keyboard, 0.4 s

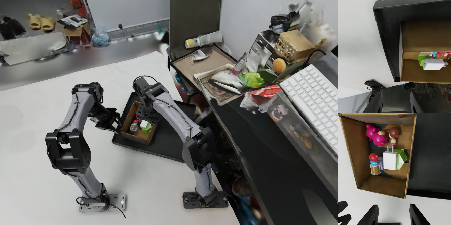R -88 766 413, -20 98 10, 94 22 -27, 45. L -226 791 383, 45 88 -16, 34 -1 94, 39. Camera 945, 1 86 51, 100 -2 0

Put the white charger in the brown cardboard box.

R> r1 w1 x1 L> f1
